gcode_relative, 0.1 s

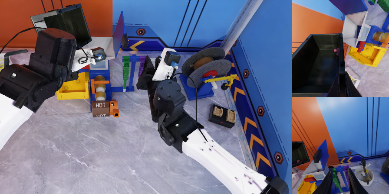R 427 -126 341, 100 4 -2, 3 -97 -25, 31. L 444 124 344, 84 -2 -54, -53 -23 -82, 11. Camera 6 2 847, 50 -16 -85, -9 -99 14

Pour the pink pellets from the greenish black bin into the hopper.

T1 G91 G1 X0.0 Y0.0 Z0.0 A0.0 B0.0 C0.0 S31.5
T2 G91 G1 X0.3 Y-0.4 Z0.2 A0.5 B-0.1 C0.0 S0.0
